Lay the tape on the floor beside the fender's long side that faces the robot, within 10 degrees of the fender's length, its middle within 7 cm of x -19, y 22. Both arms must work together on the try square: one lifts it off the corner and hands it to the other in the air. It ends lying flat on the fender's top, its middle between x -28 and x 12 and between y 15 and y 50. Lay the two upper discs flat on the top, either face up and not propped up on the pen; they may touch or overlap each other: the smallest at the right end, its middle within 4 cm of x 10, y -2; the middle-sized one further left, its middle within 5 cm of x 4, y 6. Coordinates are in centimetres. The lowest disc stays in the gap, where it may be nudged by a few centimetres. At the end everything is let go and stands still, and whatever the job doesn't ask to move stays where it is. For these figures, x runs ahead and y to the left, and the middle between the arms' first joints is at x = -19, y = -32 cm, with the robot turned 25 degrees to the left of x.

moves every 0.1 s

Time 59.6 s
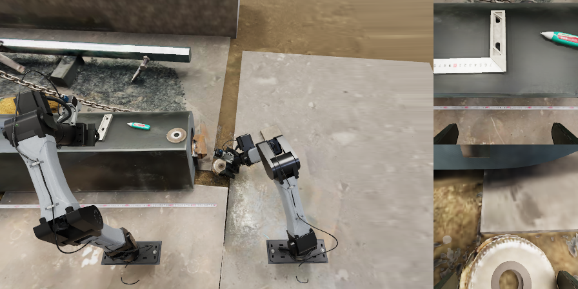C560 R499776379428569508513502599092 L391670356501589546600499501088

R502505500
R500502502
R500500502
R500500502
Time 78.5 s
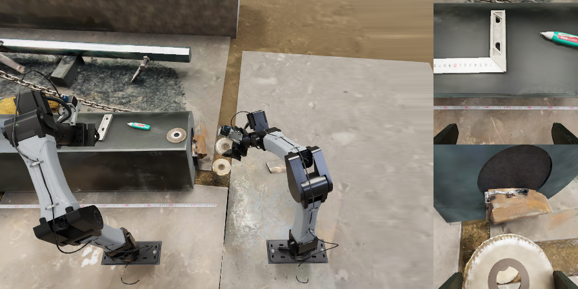C560 R505726380426565517521498598083 L391670356501589546600499501088

R495435496493513505490
R492430499495513505490
R487428499495513505490
R484429500495514505490
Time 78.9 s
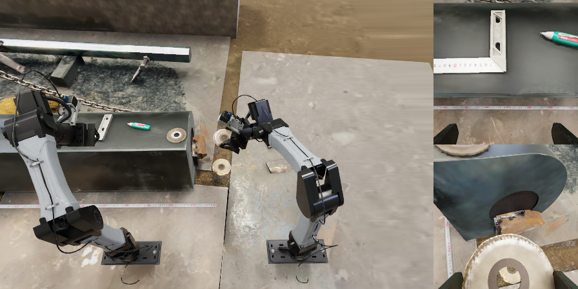C560 R502703378424562522531504595082 L391670356501589546600499501088

R473436499495514504490
R464444498495514504490
R458462498495513503490
R459477499495512502490
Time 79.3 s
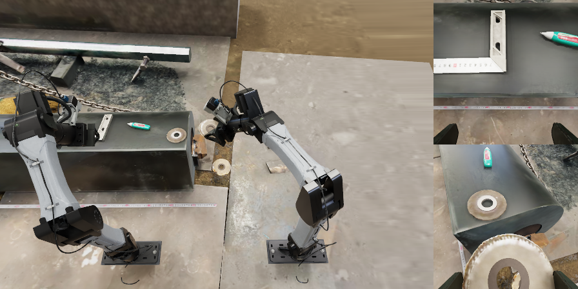C560 R491685375423558526537507593082 L391670356501589546600499501088

R462488501495512501490
R473497506495510500490
R471506509495510499490
R465513510495509499490
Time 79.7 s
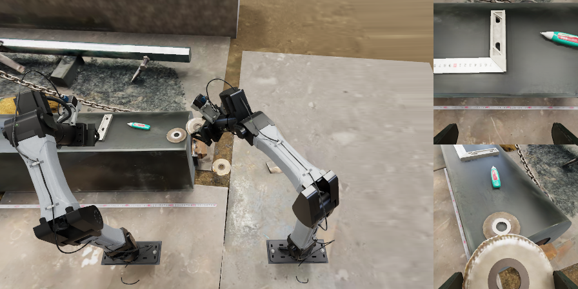C560 R479678372423557529542510590082 L391670356501589546600499501088

R457515508496508499490
R466514507496507499490
R466512508497508499490
R463510510498508499490
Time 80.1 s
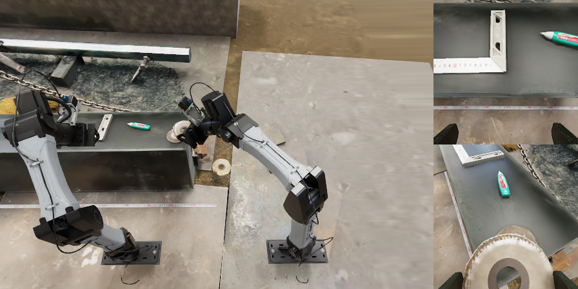C560 R469680370424558529544513589082 L391670356501589546600499501088

R455511508498508499490
R465513507498507499490
R466515507497508499490
R463513509498508499490
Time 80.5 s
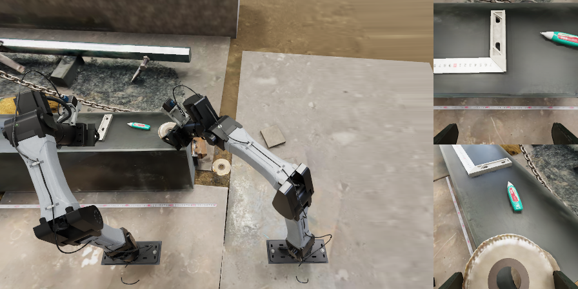C560 R456679369424556531546513588082 L391670356501589546600499501088

R455513507498508499490
R453519504497507498490
R454523504497508498490
R469521508497508498490
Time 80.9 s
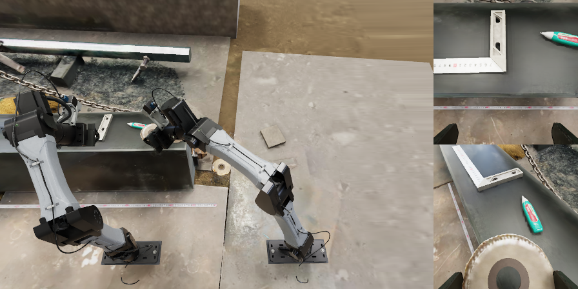C560 R441680367424556531547515587082 L391670356501589546600499501088

R478530510496507496490
R482537513496507495490
R485542513496506494490
R487546510496505493490
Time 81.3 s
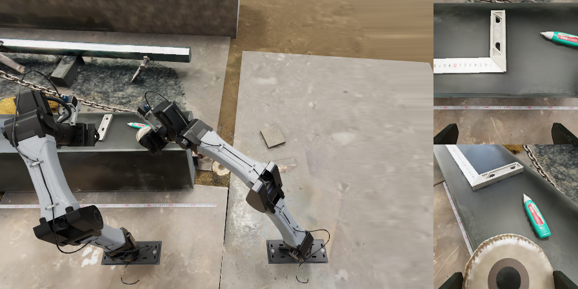C560 R437686368426560532550516585082 L391670356501589546600499501088

R490541508496504494490
R492533508497504495490
R493528507498504496490
R493527507499504496490
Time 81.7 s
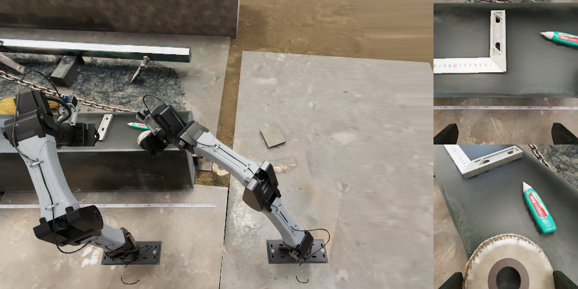C560 R436692369428563531551516585082 L391670356501589546600499501088

R494526507499503496490
R494524506499503497490
R494522506499503497490
R495520505499503497490
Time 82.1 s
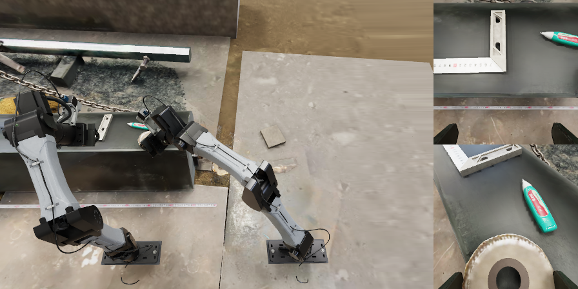C560 R436693369429563530551516584082 L391670356501589546600499501088

R494520505499503497514
R494520505499503497511
R496518504499503498510
R498512503
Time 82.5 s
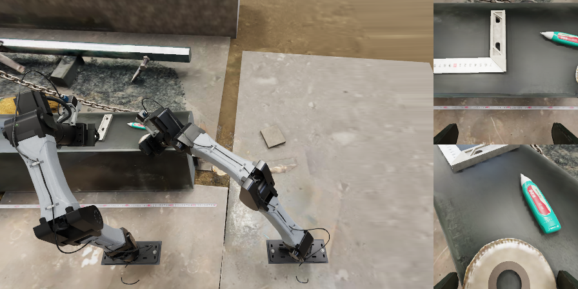C560 R435696370430565532553516584092 L391670356501589546600499501088

R500505502
R501506500
R502498499500500500500
R503490497501500501500
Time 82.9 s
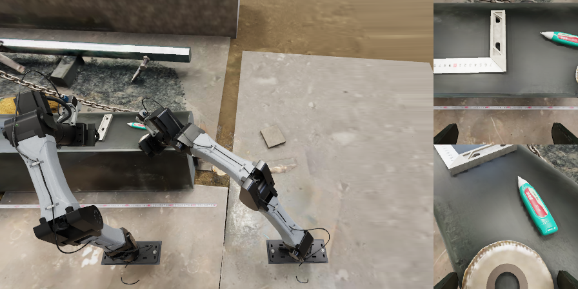C560 R435696370431564533554516583092 L391670356501589546600499501088

R505477495503500503500
R507463494504499505500
R511449491505499507500
R514435489507499509500
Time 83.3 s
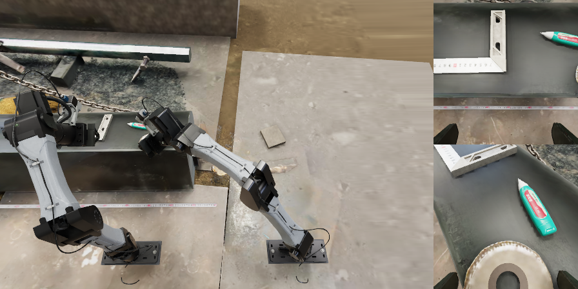C560 R435693370430563534554515583092 L391670356501589546600499501088

R522428484507499509500
R528430480506499508500
R532441477504499506500
R534452476503499504500
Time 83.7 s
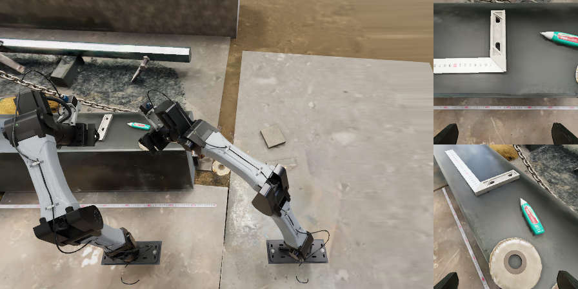C560 R442677365426556537553515584092 L391670356501589546600499501088

R530464480
R525471484
R518479489
R513484493
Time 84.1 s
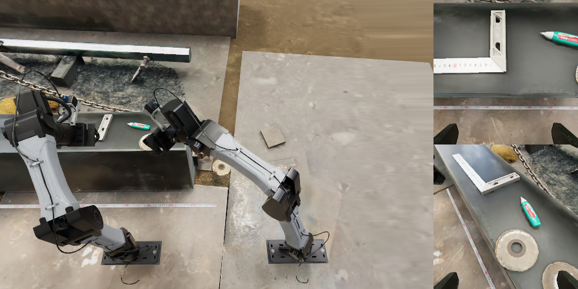C560 R447671362426556537553515584092 L391670356501589546600499501088

R511486495
R510486495
R510486495
R510486496
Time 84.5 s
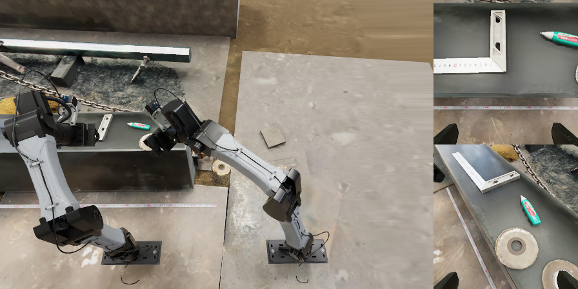C560 R447671361426556537553515584092 L391670356501589546600499501088

R508486496
R505489497
R503495498
hold
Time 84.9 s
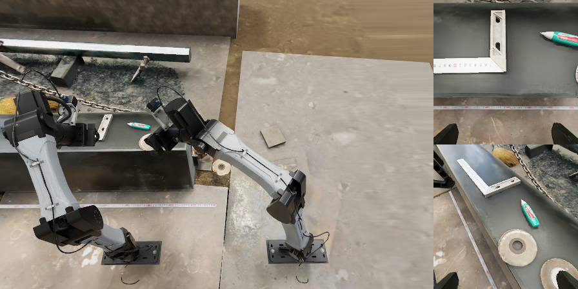C560 R449667360425554537552515584092 L391670356501589546600499501088

R499504501
R499503501
R499502501
R500502502
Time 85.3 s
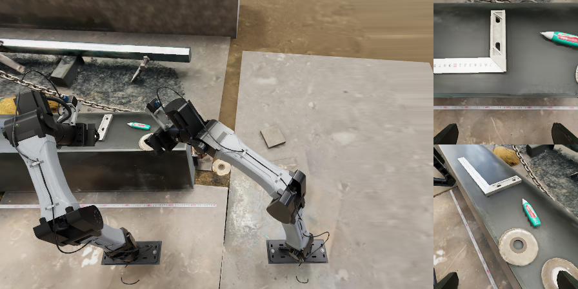C560 R449667360424554537551515584092 L391670356501589546600499501088

R500502502
R500502502
R499502501
R499502501
R499502501
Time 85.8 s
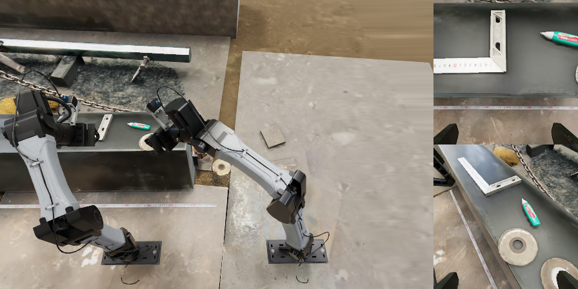C560 R449667360424554537551515584092 L391670356501589546600499501088

R499502501
R499502501
hold
R499502501
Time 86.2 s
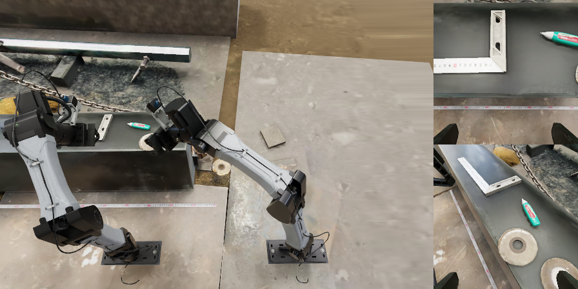C560 R449667360424554537551515584092 L391670356501589546600499501088

hold
hold
hold
hold
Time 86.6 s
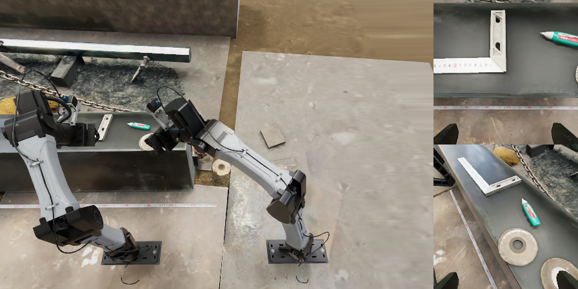C560 R449667360424554537551515584092 L391670356501589546600499501088

done
